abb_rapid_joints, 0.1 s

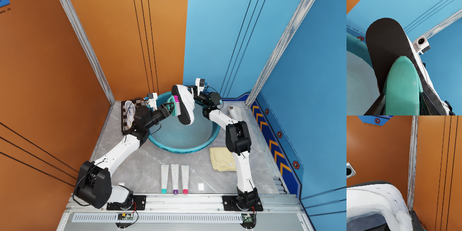R joints 18 135 109 63 -52 27, 525 8 344, 22 91 36, 96 -26 5, 20. L joints -23 78 59 24 25 -57, 391 66 342, 68 -73 2, -43 -37 82, 43. Camera -124 57 882, 64 1 -77, 1 -100 0
T_ROB_R: MoveAbsJ [18.2,134.8,109.3,63.0,-52.4,27.0], vmax, fine, tool0;
T_ROB_R: g_MoveTo 20.4;
T_ROB_L: MoveAbsJ [-22.8,78.5,59.1,24.1,24.6,-56.7], vmax, fine, tool0;
T_ROB_L: g_MoveTo 43.4;

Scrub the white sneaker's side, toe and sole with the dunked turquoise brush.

T_ROB_R: MoveAbsJ [18.2,134.8,109.2,62.1,-51.6,26.8], vmax, fine, tool0;
T_ROB_R: g_MoveTo 0.0;
T_ROB_L: MoveAbsJ [-29.9,71.1,51.4,25.9,14.4,-55.2], vmax, fine, tool0;
T_ROB_L: g_MoveTo 0.0;
